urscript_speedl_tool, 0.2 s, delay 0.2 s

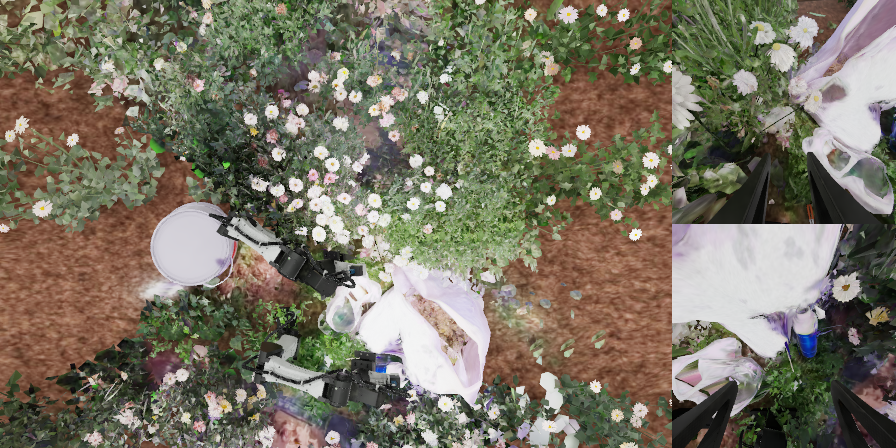R 150 1697 -469, 45 89 0, -1 0 -100, 94. L 93 1687 -149, 79 61 7, 5 4 -100, 37. Camera 2015, 2 100 -2, 100 -2 0

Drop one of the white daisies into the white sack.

speedl(in_tool([0.000, 0.000, 0.000, 0.00, 0.00, 0.00]), a=5) # right
rq_move(0) # right
speedl(in_tool([0.168, -0.060, 0.098, 0.35, -0.26, 0.05]), a=5) # left
rq_move(155) # left
